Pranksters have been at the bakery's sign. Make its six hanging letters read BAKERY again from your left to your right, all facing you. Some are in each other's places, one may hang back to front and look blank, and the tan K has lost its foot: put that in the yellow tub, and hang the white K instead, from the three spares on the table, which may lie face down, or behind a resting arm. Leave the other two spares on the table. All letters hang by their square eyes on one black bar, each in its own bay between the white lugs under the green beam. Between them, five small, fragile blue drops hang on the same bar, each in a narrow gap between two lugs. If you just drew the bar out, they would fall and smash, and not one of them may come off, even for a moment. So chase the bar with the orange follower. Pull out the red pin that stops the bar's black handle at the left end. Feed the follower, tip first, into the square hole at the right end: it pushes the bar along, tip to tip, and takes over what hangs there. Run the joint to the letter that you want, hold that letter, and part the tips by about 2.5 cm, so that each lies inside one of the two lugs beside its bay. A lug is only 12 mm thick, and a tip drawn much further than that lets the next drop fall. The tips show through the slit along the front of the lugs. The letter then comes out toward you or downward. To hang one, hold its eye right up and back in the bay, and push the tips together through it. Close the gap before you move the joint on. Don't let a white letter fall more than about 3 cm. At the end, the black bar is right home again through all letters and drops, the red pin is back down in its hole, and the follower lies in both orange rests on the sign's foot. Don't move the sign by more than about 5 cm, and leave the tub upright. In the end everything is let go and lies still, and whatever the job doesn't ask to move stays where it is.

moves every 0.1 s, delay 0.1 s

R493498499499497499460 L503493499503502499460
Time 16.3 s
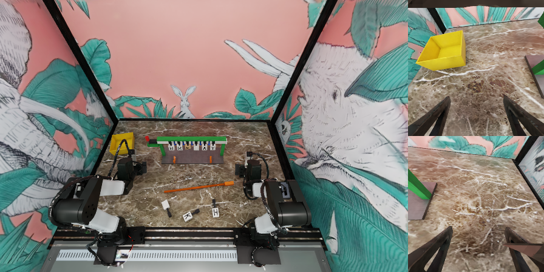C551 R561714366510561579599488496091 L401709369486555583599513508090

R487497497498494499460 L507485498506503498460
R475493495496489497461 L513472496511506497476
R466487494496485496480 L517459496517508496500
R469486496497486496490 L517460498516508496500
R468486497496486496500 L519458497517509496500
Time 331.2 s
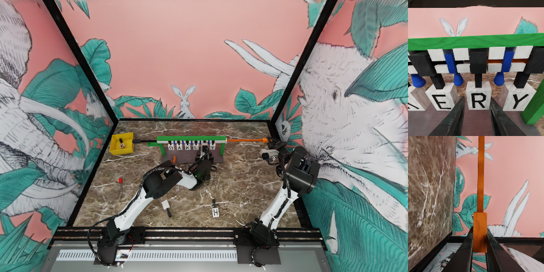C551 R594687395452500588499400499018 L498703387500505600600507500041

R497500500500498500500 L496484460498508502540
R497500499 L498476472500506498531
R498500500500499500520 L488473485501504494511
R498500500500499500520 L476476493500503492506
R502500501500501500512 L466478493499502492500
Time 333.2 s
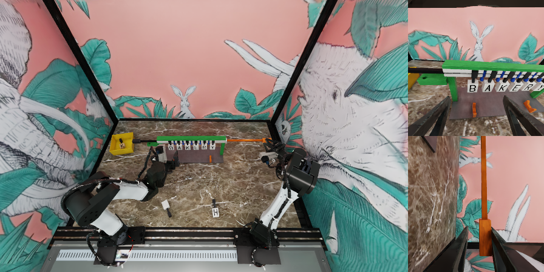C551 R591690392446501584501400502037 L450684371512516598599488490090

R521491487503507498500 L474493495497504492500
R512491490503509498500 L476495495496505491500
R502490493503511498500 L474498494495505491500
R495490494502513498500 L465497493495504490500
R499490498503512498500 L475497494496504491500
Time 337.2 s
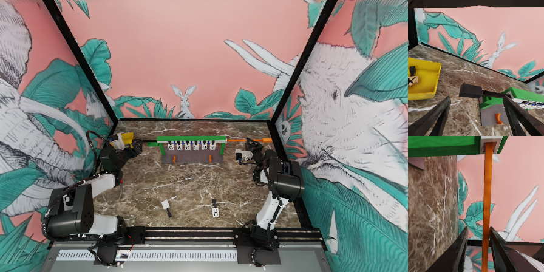C551 R565690392469505595500400505038 L406681382522523595587452491090

R517487507506507497500 L500497502
R517487507506507497500 L500497502
R514487506506507498500 L500497502
R513489505505506498500 L500497502
R513489505505506498500 L500498502
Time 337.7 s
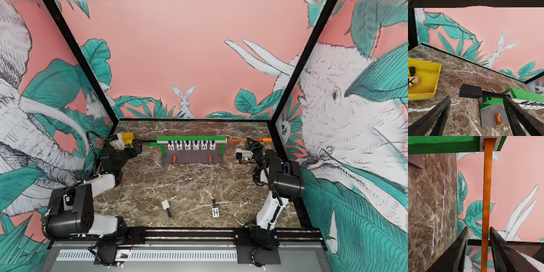C551 R566689393470504595499400504038 L406681382522523595587452491090

R513489505505506498500 L501498501
R513489505505506498500 L501498501
R513489504505506498500 L501498500
R513489504505506498500
R513489504505506498500
R513489504505506498500 L501499503
R513489504505506498500 L502499506
R513489504505505498500 L502499507
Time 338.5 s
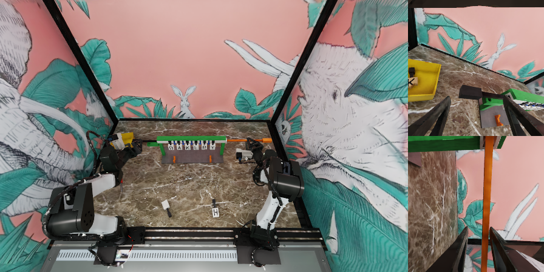C551 R566689393471504596499400504038 L406681383522522595587452491090

R510489504505504498500 L501499508
R507491503504503498500 L502499508
R507493502503503498500 L502499508501501501500
R507494502503502499500 L503498508
R506494502503502499500 L504498508501501501500
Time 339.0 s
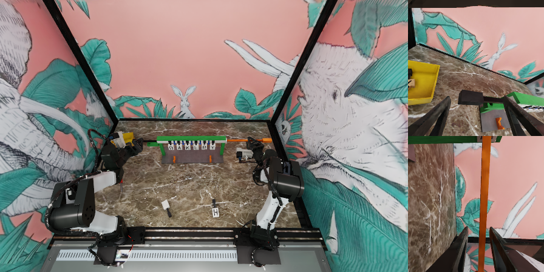C551 R567688394473503596499400502038 L406681385522522595587452491090

R506494501503502499500 L505498507
R506494501503502499500 L506499506500502501500
R506495501502502499500 L507499505
R506495501502502499500 L507499504
R506495501 L508500502500502501500
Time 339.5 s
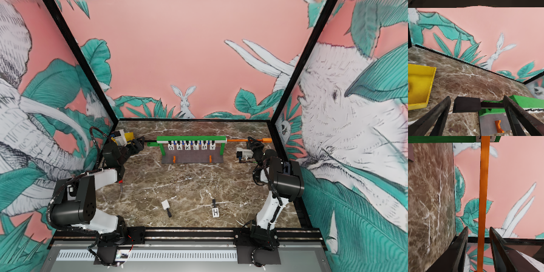C551 R567688394473502596499400502038 L408680388525521595587452488090

R506496501 L508501501
R506496501 L506501501
R506496501 L508501501
R506495501 L509500501
R506496501 L509500501
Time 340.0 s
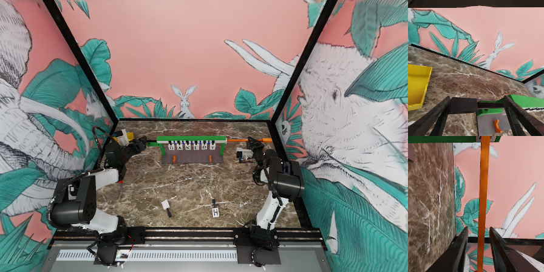C551 R567688394473502596499400502038 L410680388525521594587452487090

R505496501502502499495 L510500501500501500500
R505495501502502499495 L511500500
R505496501502501499494 L512499500
R504496501502501499494 L513499500
R504496501502501499494 L513499500
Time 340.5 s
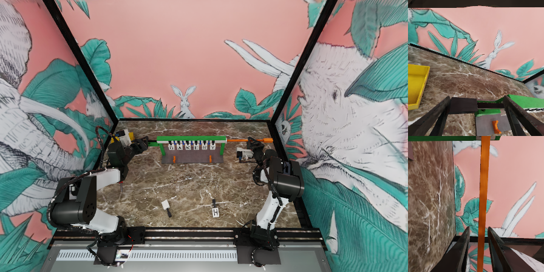C551 R567688394474502596498400502031 L413681388525522594587453488090

R504496501502501499494 L512499500
R504496501502501499494 L513499500
R504495501502501499494 L514499500
R503496501502501499494 L513499500
R502497501501501500494 L514499500
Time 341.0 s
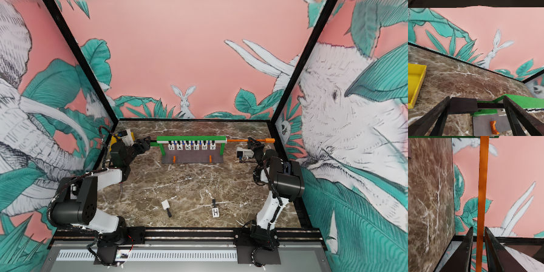C551 R568687394474501597498400501018 L416681388525522594587453488090

R501498501501501500494 L514498500
R501499501 L513498500
L514498500500503499500
L514498500
L515498500500503499500
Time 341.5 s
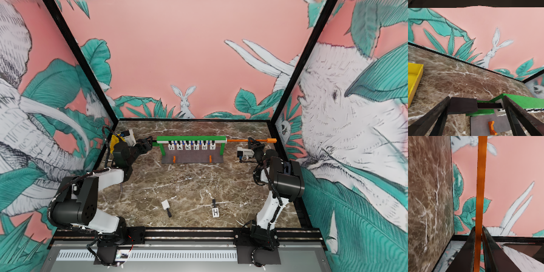C551 R568687394475500597498400500013 L418681388524522594587453488090

L515498500
L515498500
L515498500
L516498501
L516498501
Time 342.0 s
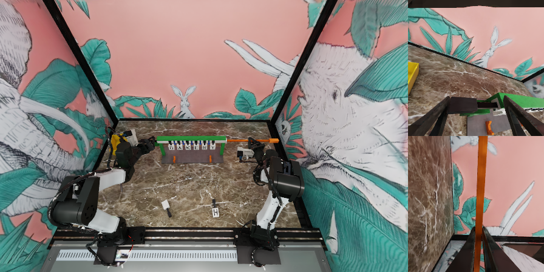C551 R569687394475500597498400500013 L421681388525522594587453488090

L515497501
L515497500
L514497500
L514497500
L516497500501503500500
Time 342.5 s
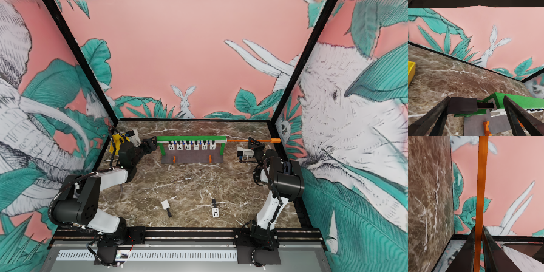C551 R569687394475500597498400500013 L424681388524523594587453489090

L516497500
L516497500501503500500
L517496500501503500500
L517496501501503499500
L517496500501503499500
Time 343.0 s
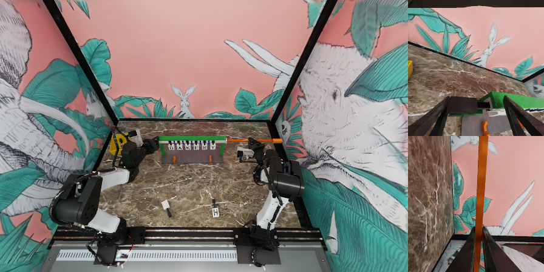C551 R569687394475500597498400500013 L427681388524523594588453489090

L517496500501503499500
L516496500501503499500
L515496501
L517496500501503499500
L516497500
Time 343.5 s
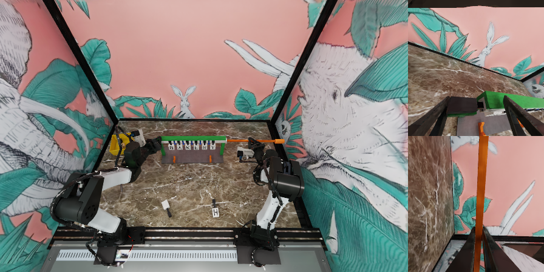C551 R569687394476500597498400500013 L431681389525523594588453488090

L515497500
L513497501
L514497501
L513497500
L512497500
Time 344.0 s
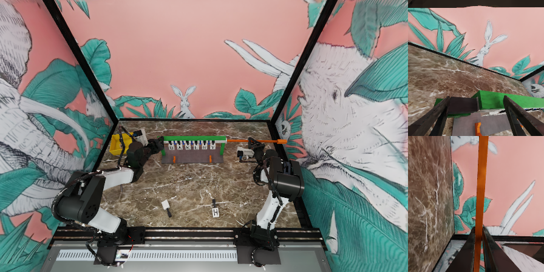C551 R569687394476501597498400500013 L433681389525523594588453488090

L511497500
L511497499
L511497499501503500500
L511497499501503500500
L511497499501503499500
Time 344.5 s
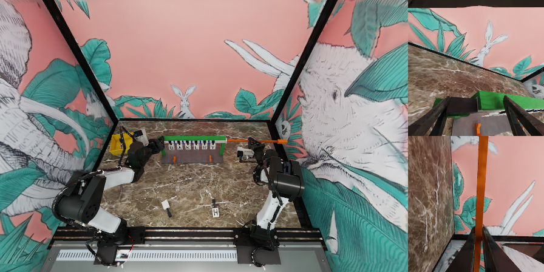C551 R569687394475501597498400500013 L433681389523523595588454489090

L511496499501504499500
L511497499501504499500
L511497499501504499500
L511497499501504499500
L511497499501504499500
L511497499501504499500
L511497499501504499500
L510497499501504499500
L510497499501504499500
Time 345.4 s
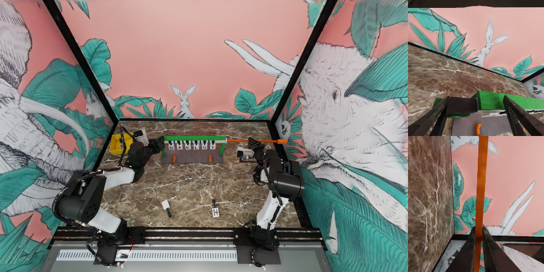C551 R569687394475501597498400500013 L433681389523522595588454490090

L510497499500504499500
R500499500500500500487 L501497497501504499500
R500499500500500500487 L492498494501504499500
R500499500500500500493 L487498482500505499500
R500499500500500500493 L483499469500504500500
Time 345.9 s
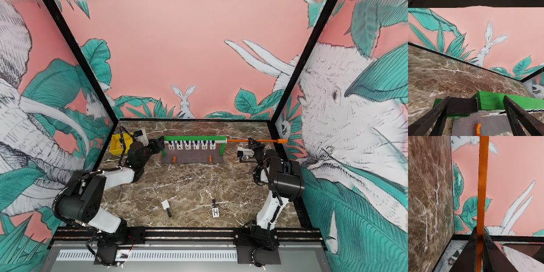C551 R569687394475501597498400500009 L433681389525522594587453488090

R500499500500499500493 L480501458498500501460
L478505456496497503460
R507499500 L473513467490495506472
R514499500 L464527477482491509493
R524500500 L455543483474488512500
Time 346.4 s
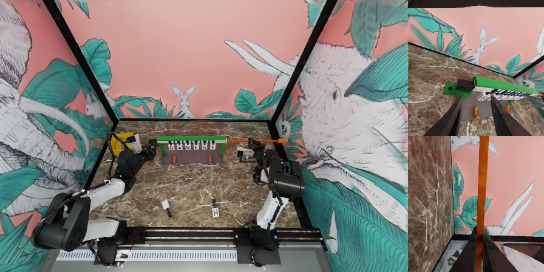C551 R570687394475500597498400500009 L429677376529522593587452485045

R530501501 L448548484470486514500
R529502501 L446543481470486514500
R525503501 L446540478470486514500
R517504501 L446540472469486513500
R511506501 L446540468467487512500
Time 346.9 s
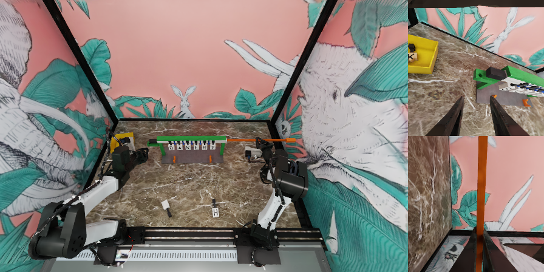C551 R580685394475499597497400498008 L417686373516549586591460506045

R505509501497500502493 L446538463466487511500
R503510500497500502493 L446538460465488510500
R503509500497501501493 L449539455464489509500
R503509501497501501493 L451540450463490508500
R504509501497501501493 L454536445463491506500
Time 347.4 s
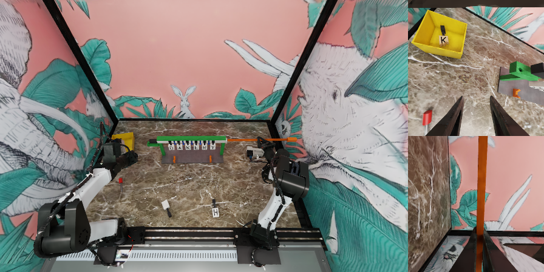C551 R581685394474498596497400497008 L401693366503574568592471527045

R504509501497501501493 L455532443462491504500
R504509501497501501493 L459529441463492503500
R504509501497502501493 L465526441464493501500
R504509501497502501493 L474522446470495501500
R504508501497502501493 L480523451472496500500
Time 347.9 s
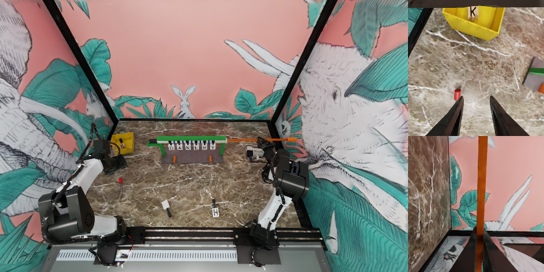C551 R581685394474498596497400497008 L388699356499591541589482542045

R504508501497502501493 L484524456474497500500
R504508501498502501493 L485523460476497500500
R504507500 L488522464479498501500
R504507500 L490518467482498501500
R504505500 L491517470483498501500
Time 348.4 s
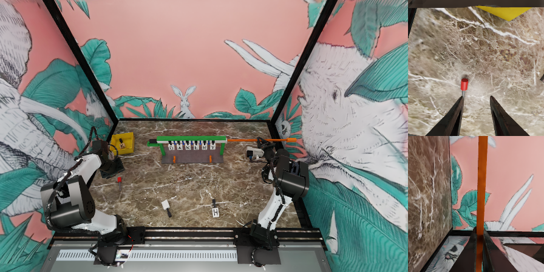C551 R581686394474499596498400498008 L385705351501597525588487545045

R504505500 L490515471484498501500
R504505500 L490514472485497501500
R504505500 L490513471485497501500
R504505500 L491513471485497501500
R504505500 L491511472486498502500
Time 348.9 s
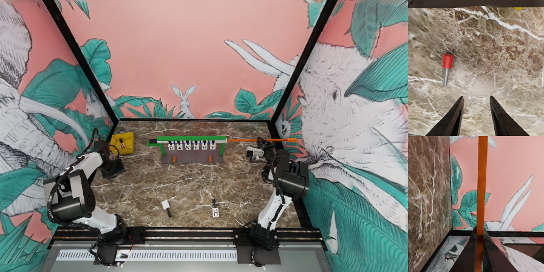C551 R581686394474499596498400498008 L385709351503598519588488546045

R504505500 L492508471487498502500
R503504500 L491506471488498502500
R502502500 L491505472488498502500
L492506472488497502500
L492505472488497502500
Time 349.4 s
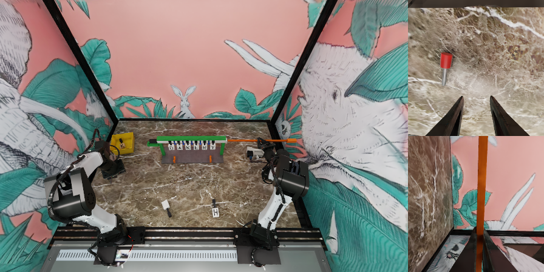C551 R582687394475500597498400499008 L385709351503598518588489545045

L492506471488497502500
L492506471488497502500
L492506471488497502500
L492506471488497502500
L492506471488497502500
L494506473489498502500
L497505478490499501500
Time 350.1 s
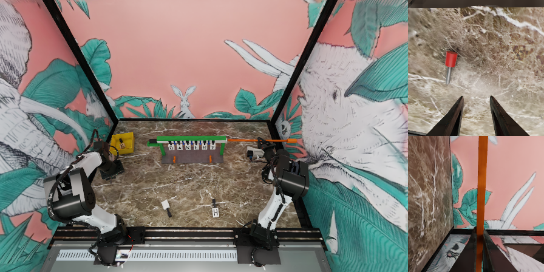C551 R582687395475500597498400499008 L383710349501599515588492547045

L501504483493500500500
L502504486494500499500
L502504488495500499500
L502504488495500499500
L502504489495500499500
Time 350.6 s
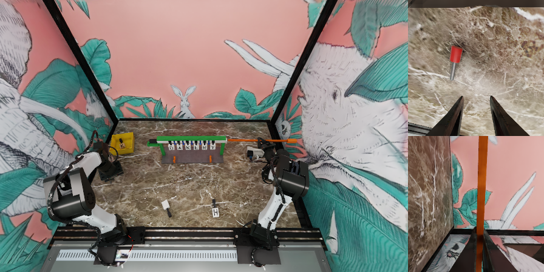C551 R582687394475500597498400499008 L382710347500599512587494548045

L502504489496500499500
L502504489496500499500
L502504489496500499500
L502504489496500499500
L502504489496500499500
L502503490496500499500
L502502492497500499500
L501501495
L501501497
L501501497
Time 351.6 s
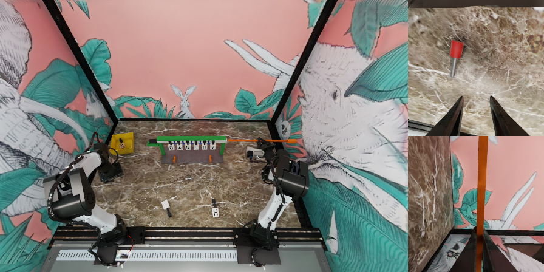C551 R582687394475500597498400500008 L383711345501600509587495548045

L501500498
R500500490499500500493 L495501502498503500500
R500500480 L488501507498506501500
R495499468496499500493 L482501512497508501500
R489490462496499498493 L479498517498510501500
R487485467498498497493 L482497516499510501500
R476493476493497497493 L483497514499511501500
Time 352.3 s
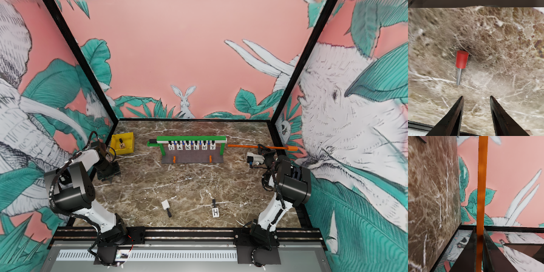C551 R581689384477506597500400506008 L377712348501600506590497543045

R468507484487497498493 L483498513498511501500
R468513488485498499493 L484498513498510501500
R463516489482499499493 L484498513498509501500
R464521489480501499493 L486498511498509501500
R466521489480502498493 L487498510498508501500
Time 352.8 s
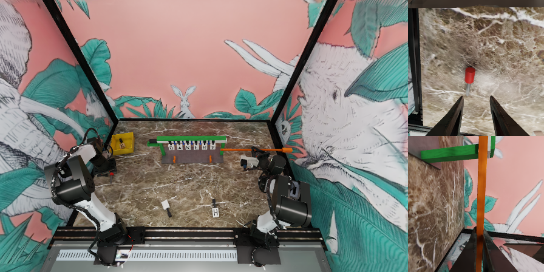C551 R567688378474518595499402519008 L370712354501600503595498531045

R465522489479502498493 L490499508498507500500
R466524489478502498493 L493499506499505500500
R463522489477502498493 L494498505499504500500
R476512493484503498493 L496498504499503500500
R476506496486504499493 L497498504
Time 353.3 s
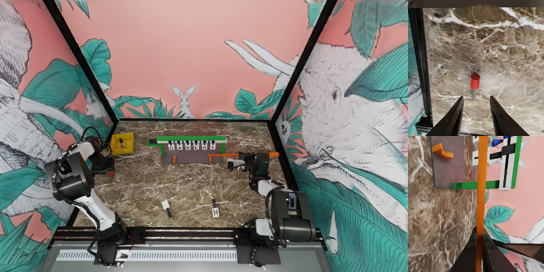C551 R552695373473540588496408540008 L368712356500600502597499526045

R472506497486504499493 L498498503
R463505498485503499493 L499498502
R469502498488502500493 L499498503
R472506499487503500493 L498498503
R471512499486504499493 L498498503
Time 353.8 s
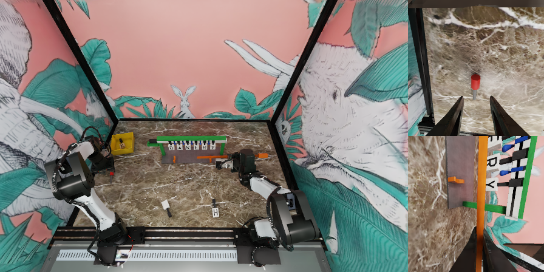C551 R538698371473554580496416555008 L367712356500600501597499524045

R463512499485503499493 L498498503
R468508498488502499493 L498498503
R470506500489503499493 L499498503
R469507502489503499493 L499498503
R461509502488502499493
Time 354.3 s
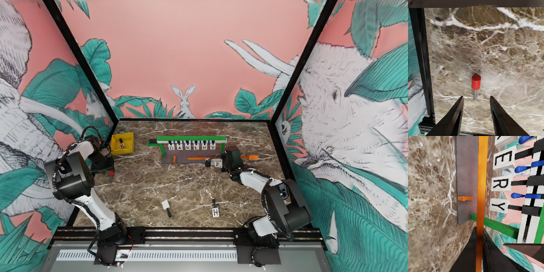C551 R525701371475565572495425566008 L367712356500600501597499524045

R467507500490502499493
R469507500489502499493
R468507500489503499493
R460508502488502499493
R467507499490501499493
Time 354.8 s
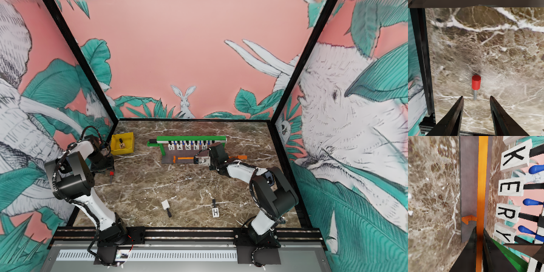C551 R510705372475573564496433574008 L367712357500600501597499524045

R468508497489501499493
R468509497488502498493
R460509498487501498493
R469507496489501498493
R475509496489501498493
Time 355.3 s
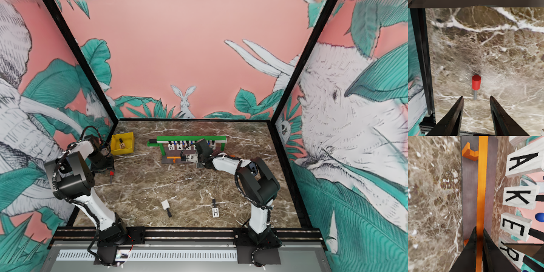C551 R492708374474580555496443582008 L367712357500600501597499524045

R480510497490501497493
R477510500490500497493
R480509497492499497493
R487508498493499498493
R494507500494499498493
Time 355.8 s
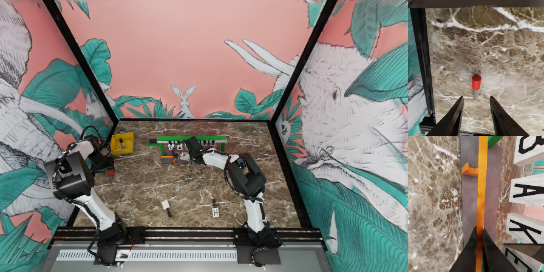C551 R485711376476584549497449586008 L367712357500600501597499524045

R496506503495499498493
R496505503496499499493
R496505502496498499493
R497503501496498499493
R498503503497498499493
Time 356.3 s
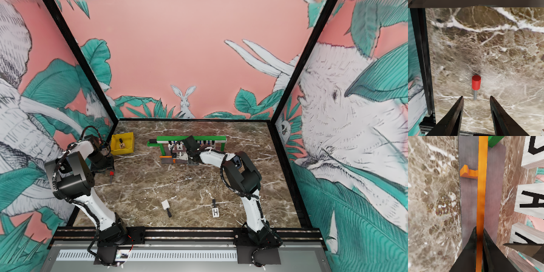C551 R483713378477585548497450587008 L367712357500600501597499524045

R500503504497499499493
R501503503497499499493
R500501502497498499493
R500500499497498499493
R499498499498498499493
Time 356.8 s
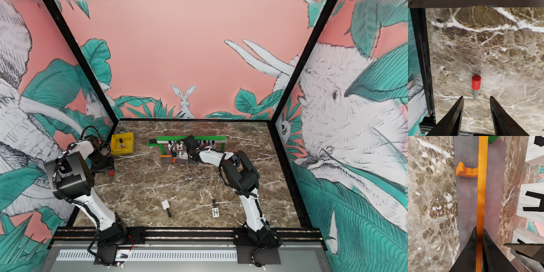C551 R483715380478585547497451587008 L367712357500600501597499524045

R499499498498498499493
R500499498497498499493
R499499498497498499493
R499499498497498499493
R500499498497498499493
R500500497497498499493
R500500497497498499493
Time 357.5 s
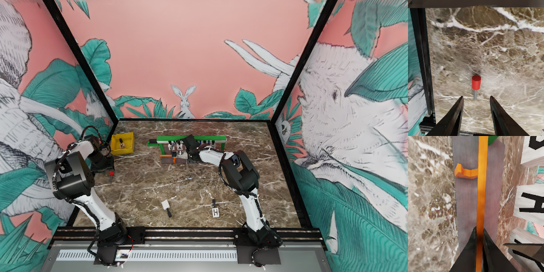C551 R483714380477585547498451587008 L367712357500600501597499524045

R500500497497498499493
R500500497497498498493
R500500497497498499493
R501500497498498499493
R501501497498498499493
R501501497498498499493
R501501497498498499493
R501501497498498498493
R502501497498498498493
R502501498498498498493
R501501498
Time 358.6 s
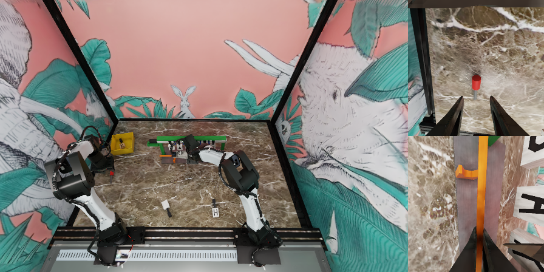C551 R483714380477585547497452587008 L367712357500600501597499524045

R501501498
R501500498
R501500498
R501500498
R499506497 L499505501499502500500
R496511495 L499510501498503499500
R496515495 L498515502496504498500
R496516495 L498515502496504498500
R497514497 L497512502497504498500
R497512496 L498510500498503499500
